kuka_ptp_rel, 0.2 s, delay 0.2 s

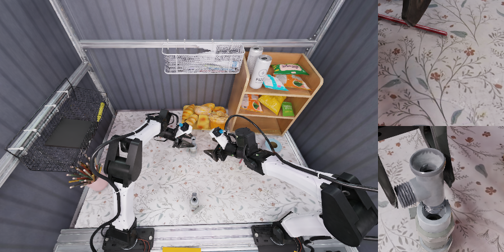R joints 27 85 47 7 -24 -14, 342 -48 160, 51 73 -46, 82 -57 -1, 78. L joints -16 123 94 -48 70 78, 378 34 141, -17 -92 -36, -98 20 -4, 40. Camera -60 57 791, 64 -1 -77, -2 -100 -1

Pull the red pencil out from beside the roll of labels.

L: PTP_REL {A1 0.00, A2 0.07, A3 -0.59, A4 0.64, A5 0.00, A6 -0.01}
L: GRIP(0.0)
